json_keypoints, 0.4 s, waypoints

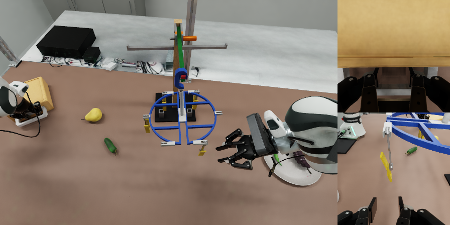R 412 -156 232, -12 78 -62, 99 15 -1, 40. L 578 776 26, 14 11 -98, 61 -79 0, 44. Camera 147 -15 839, 56 9 -82, 15 -99 0
{"right": {"points": [426.7, -249.3, 306.6, 382.4, -160.8, 232.4, 442.0, -151.8, 232.0]}, "left": {"points": [560.3, 763.1, 144.3, 597.2, 750.8, 26.3, 558.1, 801.4, 26.2]}}

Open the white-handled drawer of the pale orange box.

{"right": {"points": [427.8, -249.7, 307.2, 384.2, -160.4, 233.5, 443.7, -151.8, 233.3]}, "left": {"points": [559.4, 762.7, 144.3, 595.5, 749.7, 26.1, 556.2, 800.7, 26.0]}}
